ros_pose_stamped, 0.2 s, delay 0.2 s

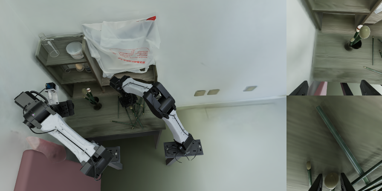R 284 55 15, -6 -3 -100, 42 -91 1, 29. L 186 341 274, 56 5 -83, 9 -100 0, 78. Camera -152 -14 965, 47 -2 -88, -8 -100 -2
right_pose: {position: {x: 0.2838, y: 0.0551, z: 0.0155}, orientation: {x: 0.977, y: 0.213, z: -0.032, w: 0.011}}
right_gripper: {position: 0.0287}
left_pose: {position: {x: 0.1856, y: 0.3410, z: 0.2735}, orientation: {x: -0.955, y: -0.042, z: -0.295, w: 0.013}}
left_gripper: {position: 0.0776}

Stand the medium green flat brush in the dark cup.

right_pose: {position: {x: 0.2832, y: 0.0554, z: 0.0144}, orientation: {x: 0.976, y: 0.213, z: -0.034, w: 0.011}}
right_gripper: {position: 0.0148}
left_pose: {position: {x: 0.1853, y: 0.3412, z: 0.2733}, orientation: {x: -0.955, y: -0.042, z: -0.294, w: 0.013}}
left_gripper: {position: 0.0784}
